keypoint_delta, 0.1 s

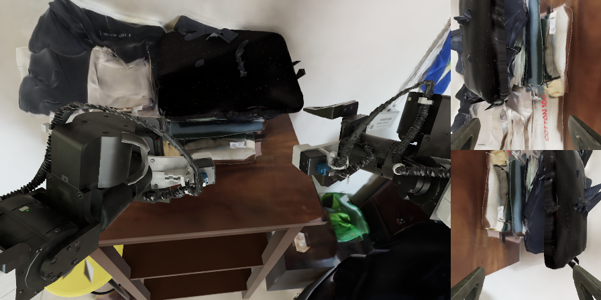R 179 360 329, -61 43 67, -8 -87 48, 94. L -85 359 287, 25 45 86, 7 87 -48, 93. Camera 554, 5 78 62, 100 -7 0

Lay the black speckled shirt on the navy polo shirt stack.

R501501499498504496498497501 L500503501500505494499499501
